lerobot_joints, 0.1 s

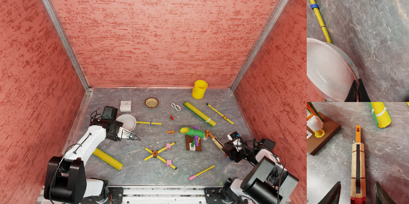R joints -45 73 29 -33 -45 -71, 228 -367 57, 60 38 -70, 52 -85 -1, 49. L joints -9 78 51 -39 6 100, 301 244 100, 37 -15 -92, -86 31 -40, 4. Camera -116 61 883, 63 -1 -77, 0 -100 1
{"right_j1.pos": -44.9, "right_j2.pos": 73.0, "right_j3.pos": 29.5, "right_j4.pos": -33.5, "right_j5.pos": -44.8, "right_j6.pos": -70.8, "right_grip.pos": 52, "left_j1.pos": -8.5, "left_j2.pos": 78.0, "left_j3.pos": 51.2, "left_j4.pos": -39.5, "left_j5.pos": 5.5, "left_j6.pos": 99.7, "left_grip.pos": 5}

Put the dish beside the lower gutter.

{"right_j1.pos": -44.9, "right_j2.pos": 73.0, "right_j3.pos": 29.5, "right_j4.pos": -33.5, "right_j5.pos": -44.8, "right_j6.pos": -70.8, "right_grip.pos": 52, "left_j1.pos": -13.5, "left_j2.pos": 75.3, "left_j3.pos": 43.5, "left_j4.pos": -34.5, "left_j5.pos": 4.0, "left_j6.pos": 98.7, "left_grip.pos": 0}
